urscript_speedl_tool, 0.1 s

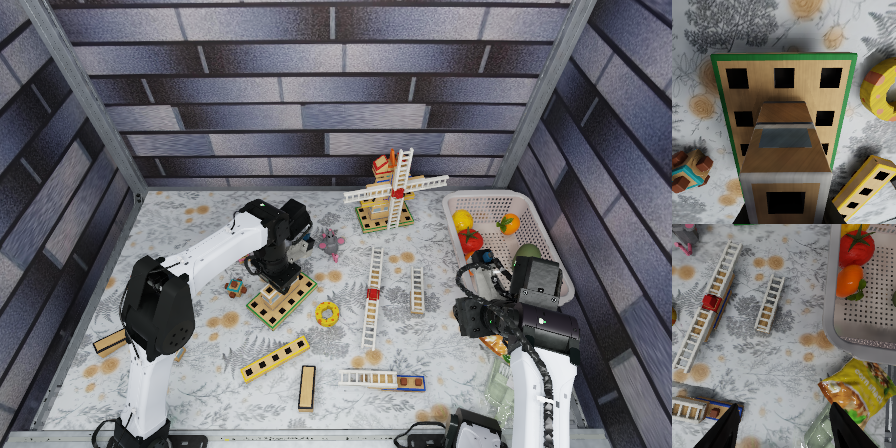R 266 668 337, -10 82 57, 99 0 17, 61. L -136 785 455, -1 100 -2, 76 0 -64, 31. Camera 874, 0 77 64, 100 0 0

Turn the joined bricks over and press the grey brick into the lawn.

speedl(in_tool([0.000, 0.000, 0.000, 0.00, 0.00, 0.00]), a=5) # right
rq_move(91) # right
speedl(in_tool([0.002, 0.001, 0.012, 0.00, 0.00, 0.00]), a=5) # left
rq_move(255) # left
